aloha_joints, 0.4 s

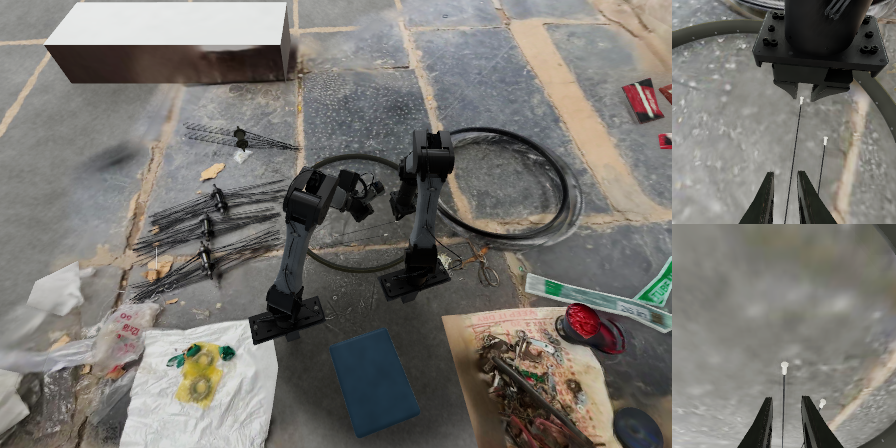R joints -21 126 59 -29 -7 70, 293 -290 43, -4 14 -99, -100 1 5, 24. L joints -42 127 66 6 26 31, 307 -178 113, 9 -68 -73, -99 -14 0, 20. Camera -344 167 1143, 52 -17 -84, -32 -95 0
[-0.737, 2.210, 1.155, 0.106, 0.448, 0.542, 0.22, -0.361, 2.194, 1.038, -0.508, -0.118, 1.219, 0.26]

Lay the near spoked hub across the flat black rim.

[-0.688, 1.997, 0.935, 0.088, 0.234, 0.288, 0.39, -0.407, 1.976, 1.130, -0.739, -0.081, 1.169, 0.26]
